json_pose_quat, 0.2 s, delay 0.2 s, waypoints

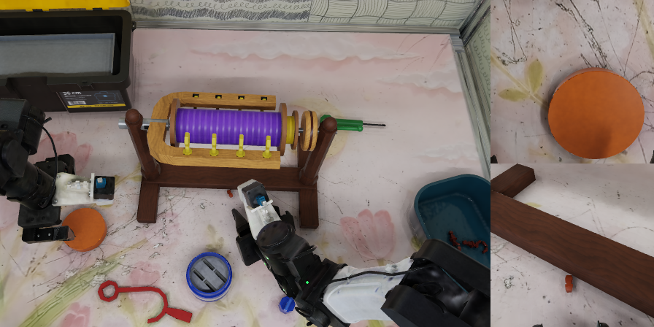R 284 -50 42, 77 42 -48, 47 -88 0, 30. L 275 255 71, 4 -20 -98, -100 -5 -3, 87. Camera -3 -11 843, 43 -4 -90, -1 -100 4
{"right": {"position": [0.284, -0.050, 0.042], "rotation": [0.126, -0.834, -0.210, -0.495], "gripper": 0.030}, "left": {"position": [0.275, 0.255, 0.071], "rotation": [0.059, 0.722, -0.685, 0.082], "gripper": 0.087}}

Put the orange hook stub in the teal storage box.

{"right": {"position": [0.284, -0.050, 0.043], "rotation": [0.123, -0.835, -0.210, -0.495]}, "left": {"position": [0.270, 0.258, 0.067], "rotation": [0.073, 0.726, -0.681, 0.066], "gripper": 0.088}}
